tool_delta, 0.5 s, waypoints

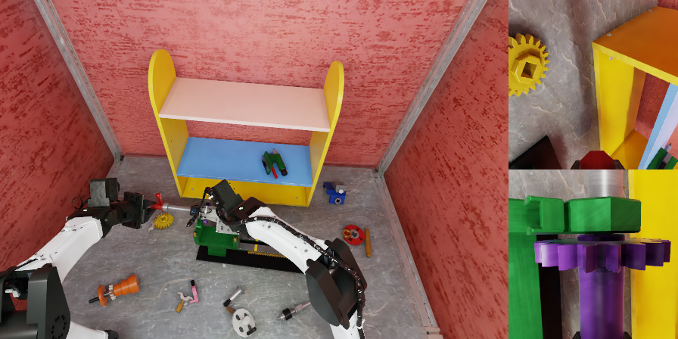R -71 742 454, -25 81 52, 11 -52 85, 25. L -306 733 478, 37 68 64, 9 -71 70, 20. Camera 882, 2 75 66, 100 -3 0

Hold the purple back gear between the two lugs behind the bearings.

R500500500500500500476 L495496504499498500480
